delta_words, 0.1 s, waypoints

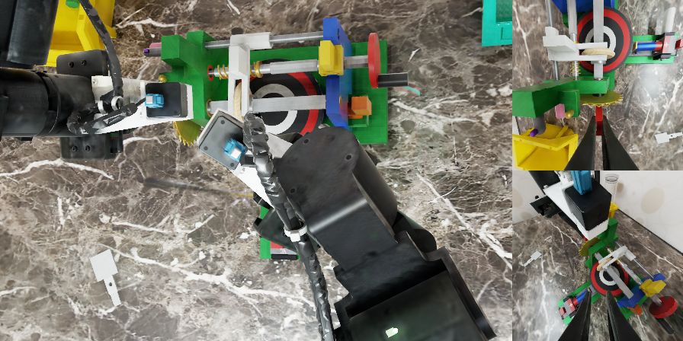R -158 515 56, -67 58 48, 58 0 81, 22. L -307 550 113, 27 96 12, -2 13 -99, 8. Camera 692, -31 95 8, 95 32 0

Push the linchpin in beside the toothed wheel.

R left 1 tipaway 0 open 2 L down 6 away 2 ccw 1 close 8
